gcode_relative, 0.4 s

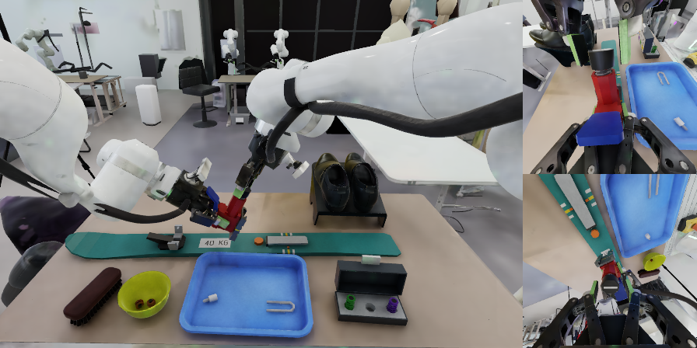R 548 57 197, -3 43 -90, -94 31 18, 55. L 547 107 108, 4 -81 -59, -100 -4 0, 45. Camera -99 1 590, 88 1 -47, 1 -100 0

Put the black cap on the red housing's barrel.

T1 G91 G1 X0.3 Y-0.2 Z-0.2 A-3.6 B-15.2 C34.1 S54.5
T2 G91 G1 X0.2 Y0.1 Z0.1 A0.0 B0.0 C0.0 S5.0
